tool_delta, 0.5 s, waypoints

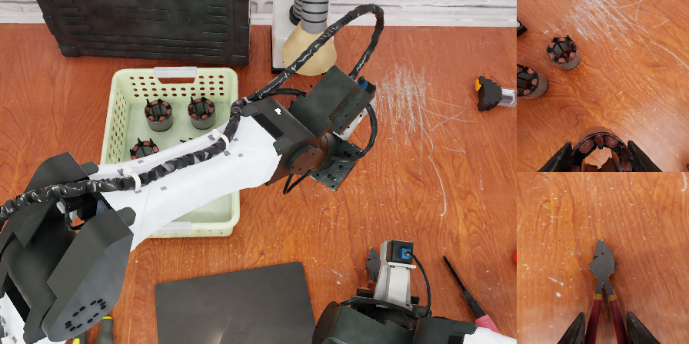R 183 700 174, 8 77 64, 99 0 -13, 36. L 124 637 377, 39 82 42, 75 -2 -66, 50. Camera 732, 1 88 48, 100 -2 0

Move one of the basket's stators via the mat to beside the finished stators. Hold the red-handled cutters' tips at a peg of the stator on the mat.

R511502499498507503494 L542490558501503502494
